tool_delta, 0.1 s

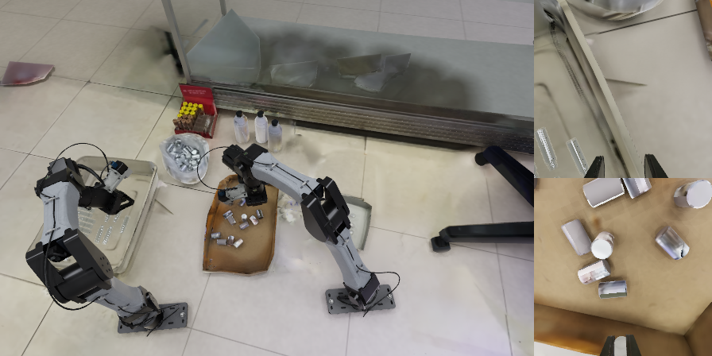R -58 893 459, 0 100 0, -18 0 98, 9. L -455 824 431, 35 87 36, 86 -14 -50, 29. Camera 989, -2 85 52, 100 2 0

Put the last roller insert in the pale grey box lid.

R499499500500500500493 L500500500
